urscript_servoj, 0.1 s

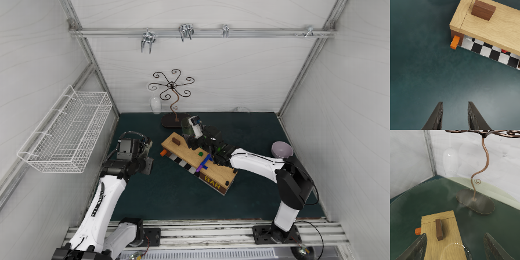R joints 46 103 73 12 8 1, 403 71 234, 75 58 -31, 61 -79 1, 70. L joints -5 58 55 -53 6 8, 261 262 192, 55 -16 -82, -27 -96 1, 30. Camera -135 66 887, 64 -2 -76, -2 -100 1
servoj([0.8110, 1.8000, 1.2733, 0.2119, 0.1323, 0.0252]) # right
rq_move(65) # right
servoj([-0.0861, 1.0052, 0.9661, -0.9209, 0.1031, 0.1361]) # left
rq_move(175) # left

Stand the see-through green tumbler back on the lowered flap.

servoj([0.8639, 1.7773, 1.2101, 0.2826, 0.1866, 0.0471]) # right
rq_move(79) # right
rq_move(173) # left
